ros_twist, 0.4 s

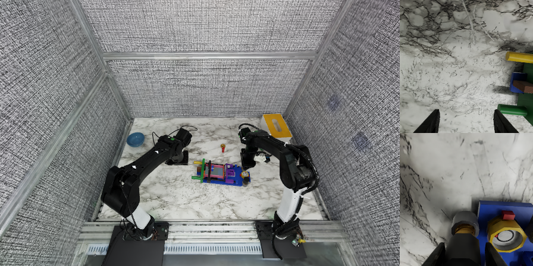R 320 -198 54, -6 3 -100, -100 7 6, 42. L 300 164 132, 25 1 -97, 0 -100 -1, 54. Camera -138 52 897, 64 0 -77, 0 -100 -1

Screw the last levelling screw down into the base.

right_twist: {linear: {x: -0.002, y: -0.005, z: -0.003}, angular: {x: -0.02, y: 0.03, z: 0.01}}
right_gripper: {position: 0.042}
left_twist: {linear: {x: 0.000, y: 0.000, z: 0.000}, angular: {x: 0.00, y: 0.00, z: 0.00}}
left_gripper: {position: 0.054}
